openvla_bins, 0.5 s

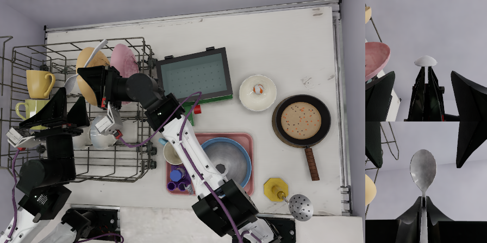R -245 -115 599, -99 -4 9, -9 -12 -99, 6. L -278 -56 598, -18 -97 16, -7 -15 -99, 83. Camera 876, -19 -8 -98

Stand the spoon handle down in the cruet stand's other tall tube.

128 128 128 128 128 128 0 123 116 131 128 127 127 238
